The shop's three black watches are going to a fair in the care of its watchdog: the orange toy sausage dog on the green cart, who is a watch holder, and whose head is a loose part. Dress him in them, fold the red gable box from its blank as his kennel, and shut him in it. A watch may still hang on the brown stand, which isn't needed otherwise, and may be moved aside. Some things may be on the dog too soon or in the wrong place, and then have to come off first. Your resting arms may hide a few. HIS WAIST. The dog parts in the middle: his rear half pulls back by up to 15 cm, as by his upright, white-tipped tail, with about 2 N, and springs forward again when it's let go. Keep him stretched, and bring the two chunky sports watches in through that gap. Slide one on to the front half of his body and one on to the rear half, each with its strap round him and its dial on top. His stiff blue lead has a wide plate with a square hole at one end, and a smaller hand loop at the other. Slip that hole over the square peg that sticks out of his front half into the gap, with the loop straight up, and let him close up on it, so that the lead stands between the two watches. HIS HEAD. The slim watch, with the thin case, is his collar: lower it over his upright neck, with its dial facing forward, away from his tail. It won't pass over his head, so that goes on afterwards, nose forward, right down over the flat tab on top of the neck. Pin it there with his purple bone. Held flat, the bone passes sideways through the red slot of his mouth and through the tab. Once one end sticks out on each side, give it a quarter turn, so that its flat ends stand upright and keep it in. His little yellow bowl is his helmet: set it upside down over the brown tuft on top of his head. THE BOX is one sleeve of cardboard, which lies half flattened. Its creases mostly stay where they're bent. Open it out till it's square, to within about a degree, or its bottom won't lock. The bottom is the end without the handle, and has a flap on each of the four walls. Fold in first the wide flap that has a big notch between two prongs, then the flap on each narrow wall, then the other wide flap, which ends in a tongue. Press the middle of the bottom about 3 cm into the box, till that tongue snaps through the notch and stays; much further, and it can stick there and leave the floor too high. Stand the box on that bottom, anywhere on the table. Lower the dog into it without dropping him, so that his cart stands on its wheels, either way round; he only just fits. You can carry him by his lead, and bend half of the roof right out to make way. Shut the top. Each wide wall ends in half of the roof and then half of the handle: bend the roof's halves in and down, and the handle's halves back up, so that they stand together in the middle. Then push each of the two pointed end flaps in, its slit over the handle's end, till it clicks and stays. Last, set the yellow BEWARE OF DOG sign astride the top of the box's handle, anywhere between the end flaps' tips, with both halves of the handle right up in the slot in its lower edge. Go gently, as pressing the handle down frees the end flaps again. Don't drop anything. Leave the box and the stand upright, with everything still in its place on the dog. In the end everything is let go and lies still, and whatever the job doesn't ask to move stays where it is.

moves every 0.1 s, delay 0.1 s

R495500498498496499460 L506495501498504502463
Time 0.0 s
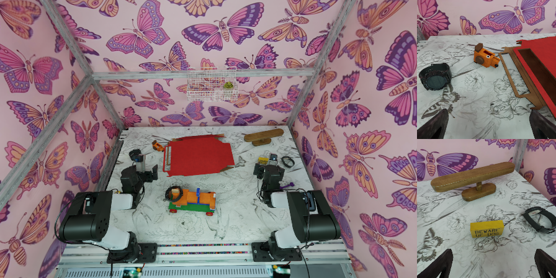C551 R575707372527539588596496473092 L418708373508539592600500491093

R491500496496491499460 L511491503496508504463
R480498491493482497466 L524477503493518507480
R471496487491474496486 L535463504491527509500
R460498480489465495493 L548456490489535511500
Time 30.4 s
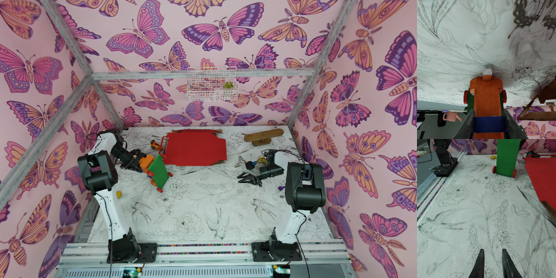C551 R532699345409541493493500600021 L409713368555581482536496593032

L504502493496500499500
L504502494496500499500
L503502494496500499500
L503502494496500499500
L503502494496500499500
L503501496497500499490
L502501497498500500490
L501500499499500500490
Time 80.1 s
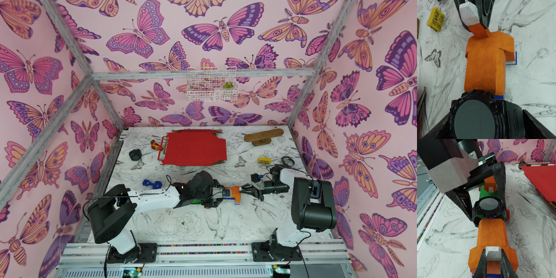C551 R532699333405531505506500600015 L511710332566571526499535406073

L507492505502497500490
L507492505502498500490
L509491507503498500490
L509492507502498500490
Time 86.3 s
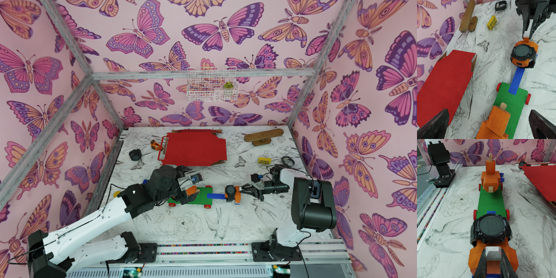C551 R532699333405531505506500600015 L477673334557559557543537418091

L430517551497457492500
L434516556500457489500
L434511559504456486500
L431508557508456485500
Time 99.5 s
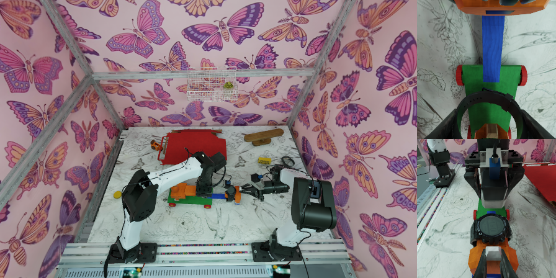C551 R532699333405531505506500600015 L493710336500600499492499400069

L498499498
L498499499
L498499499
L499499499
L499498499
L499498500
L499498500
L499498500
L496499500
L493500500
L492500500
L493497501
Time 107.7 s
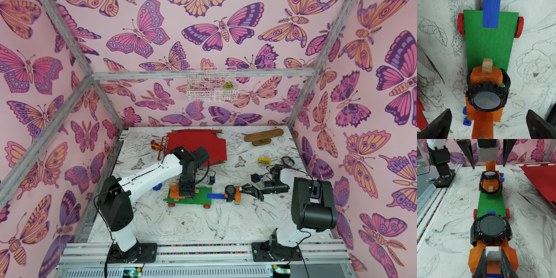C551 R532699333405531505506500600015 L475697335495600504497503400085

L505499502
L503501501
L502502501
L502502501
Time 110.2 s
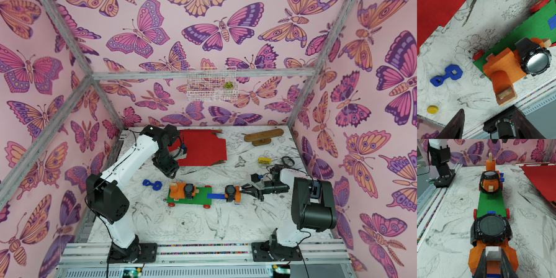C551 R532699333405531505506500600015 L450686347505599489580490441056

L473511508486454497500
L472511509486454497500
L472510508486454497500
L471510508486454497500
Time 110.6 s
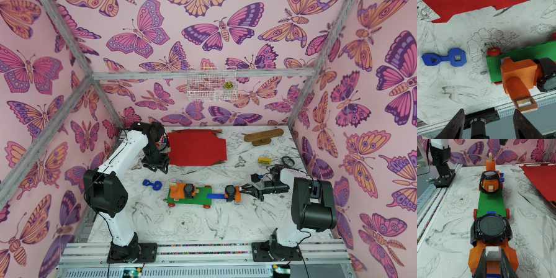C551 R532699333405531505506500600015 L440689351513598483598484485056

L471511506485454496500
L471511506485454496500
L470513506484454496500
L470515506484455496500
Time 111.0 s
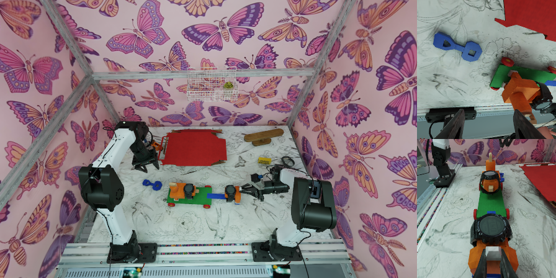C551 R532699333405531505506500600015 L429692355524595481593483533056

L469520506484455495500
L469524506484455495500
L469534507484456494500
L469543505483456494500
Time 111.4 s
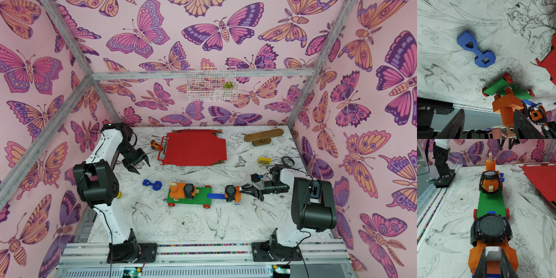C551 R532699333405531505506500600015 L416698359536592483568487572056

L474547504484461494500
L478546503486466494500
L485536503490474495500
L490529502492480495500
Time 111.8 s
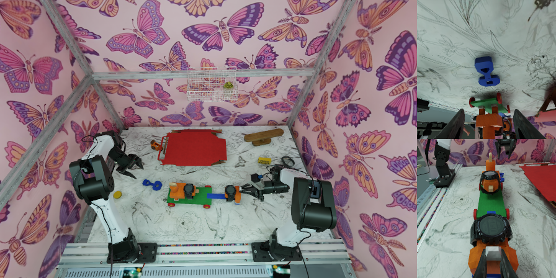C551 R532699333405531505506500600015 L407711360544588486537496593056

L496518500494487496500
L501512497495493496500
L503508494496496496500
L503507492496497496500
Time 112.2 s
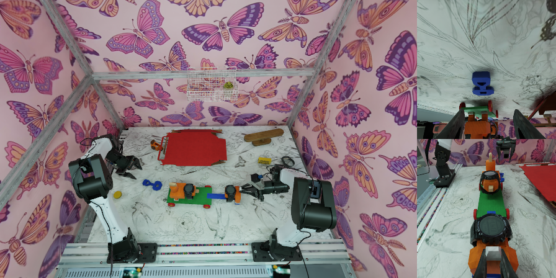C551 R532699333405531505506500600015 L405714362546588489529497596056

L503507492495498496500
L503506492495498497500
L503505492495498497500
L503505492495498497500
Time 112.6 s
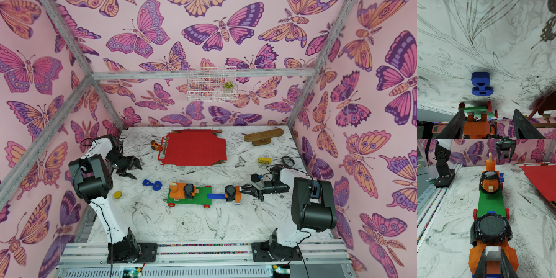C551 R532699333405531505506500600015 L406714362546588489528497596056

L503505492496498497500
L503505492496499497500
L503505492496499497500
L503505491496499497500
L503505491495499497500
L503505491495499497500
L503505491495499497500
L503505491495499496500
L503505491496499497500
L503504492496499497500
L503504492496499497500
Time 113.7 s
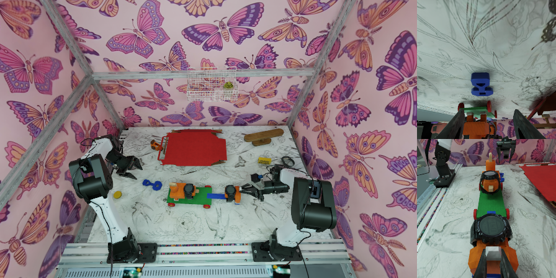C551 R532699333405531505506500600015 L406715362547588489528497596056

L502503493496499497500
L502503493496499497500
L502503493496499497500
L502503493496499497500
L502503493496499497500
L502503493497499497500
L501502494497499498500
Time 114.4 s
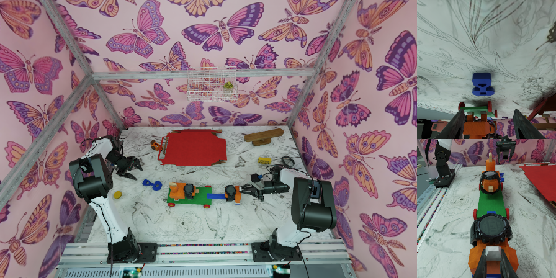C551 R532699333405531505506500600015 L406715361548587488527498596056

L502501496
L501500497
L501500498
L501500498
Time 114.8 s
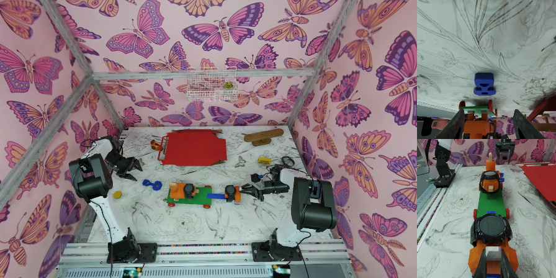C551 R532699333405531505506500600015 L406715360549586487527499596056

L501500498
L502509497500501501500
L502517495500502502500
L503524495500502503500
L503523499502502504500
L501518502503502504500
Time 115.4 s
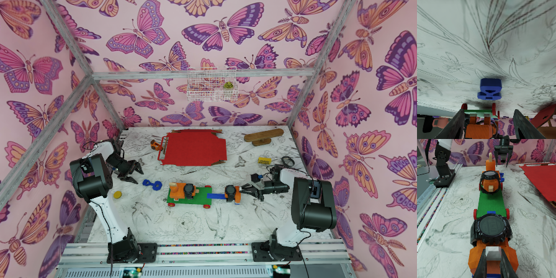C551 R532699333405531505506500600015 L407720358549586485527502596056

L501516503503501504500
L503514504502501504500
L504514502502501503500
L503511502502502503500
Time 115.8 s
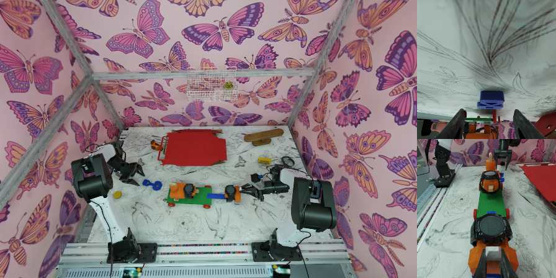C551 R532699333405531505506500600015 L408724357548587486527501596056

L503511502501501503500
L503510502501501503500
L504512501
L504512500
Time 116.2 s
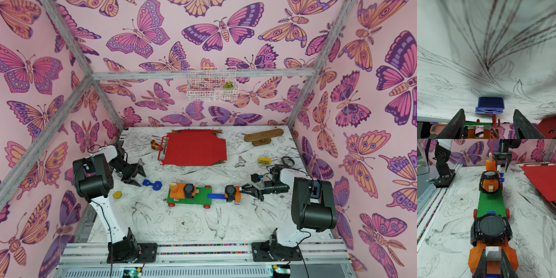C551 R532699333405531505506500600015 L409726357548587487527500596056

L502509501
L501506502
L500504502
L501504501
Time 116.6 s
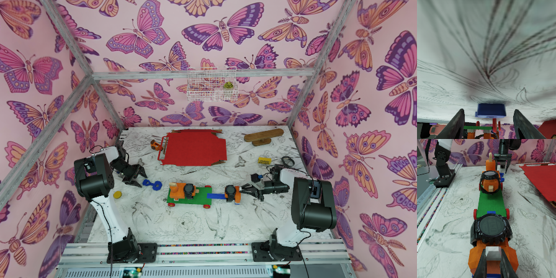C551 R532699333405531505506500600015 L409728357548587487527500596056

L501503501
L501503501
L501503501
L501503501
L501503501
L500503500
L499503500
L499502499
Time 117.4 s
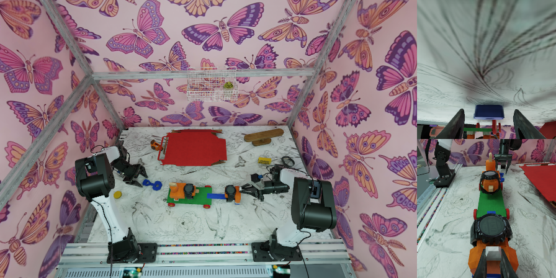C551 R532699333405531505506500600015 L410728358546588487528500596056

hold
hold
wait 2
L502501499
L508503498
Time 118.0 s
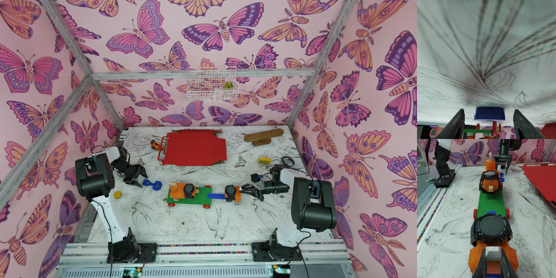C551 R532699333405531505506500600015 L410729357546588486527501596056

L510503498
L510502498
L508501498
L507501498
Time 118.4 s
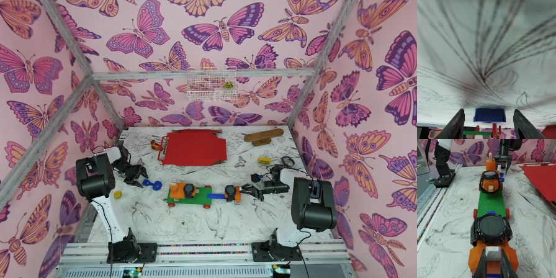C551 R532699333405531505506500600015 L410729357545588487527501596056

L506501498
L506501498
L506501498
L506501498
L506501498
L506501498
L506502498500501498460
L506501498500501498460
L506501498500501498462
